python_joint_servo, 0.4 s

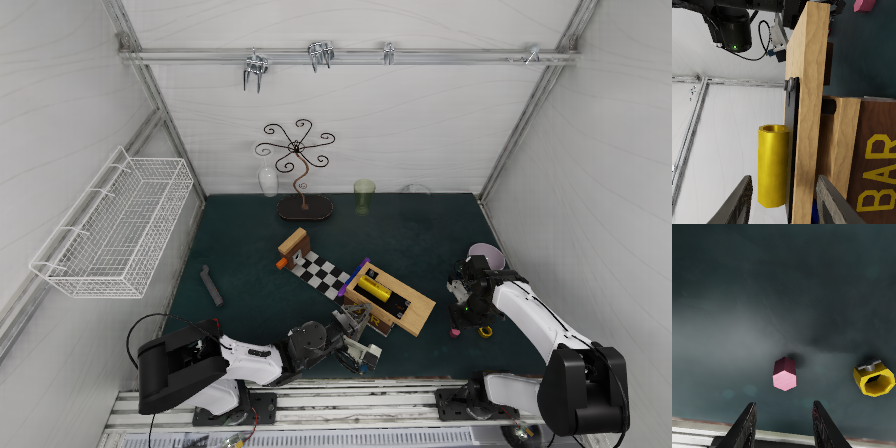R joints 3 71 44 -63 0 -6, 185 -301 68, 0 1 -100, 14 -99 -1, 40. L joints -66 81 17 59 -13 84, 181 -25 160, 58 -81 -10, -12 4 -99, 45. Camera -135 66 887, 64 -2 -76, -2 -100 1
right.servo_j([0.048, 1.242, 0.769, -1.091, -0.004, -0.112])
right.gripper.move(0.040)
left.servo_j([-1.155, 1.406, 0.290, 1.026, -0.220, 1.468])
left.gripper.move(0.045)

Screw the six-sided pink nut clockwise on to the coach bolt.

right.servo_j([0.047, 1.267, 0.699, -1.004, -0.004, -0.120])
left.servo_j([-1.056, 1.295, 0.318, 0.817, -0.095, 1.248])
